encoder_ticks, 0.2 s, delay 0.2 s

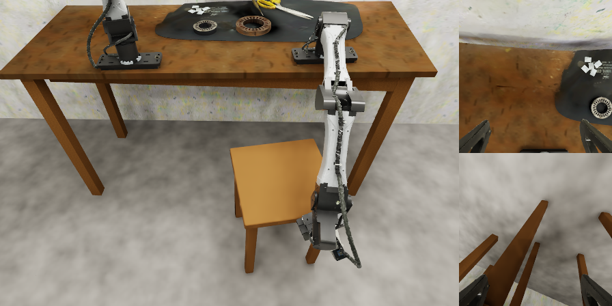R joints 172 196 147 -53 -11 -25, -429 -277 -330, 18 -21 -96, -24 94 -25, 93. L joints 13 77 100 -85 7 10, 273 355 312, 46 -2 -89, 2 -100 3, 93. Camera -881 0 539, 67 0 -75, -2 -100 -2
4002,4279,3717,1445,1928,1769,93,2201,2929,3181,1078,2126,2166,93

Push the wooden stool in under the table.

4005,4304,3719,1386,1905,1720,93,2201,2929,3181,1078,2126,2166,93
